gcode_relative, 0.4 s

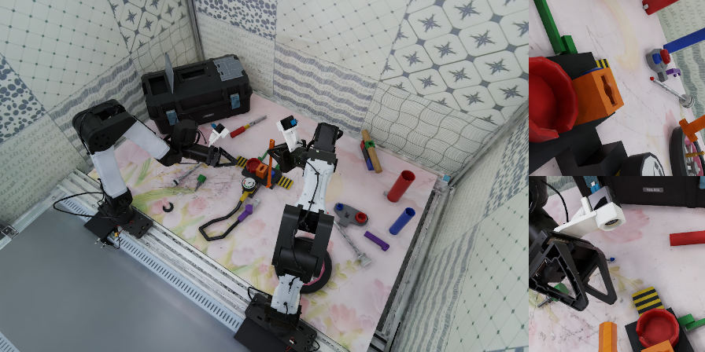R 364 -49 222, 7 90 -43, 94 -21 -28, 8. L 336 94 89, 41 -87 -29, -35 -44 83, 69. Camera -131 -339 964, 46 30 -84, 54 -84 0

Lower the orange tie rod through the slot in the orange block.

T1 G91 G1 X10.7 Y26.3 Z-8.9 A2.7 B-6.5 C6.0 S0.0
T2 G91 G1 X0.0 Y0.0 Z0.0 A0.0 B0.0 C0.0 S70.3
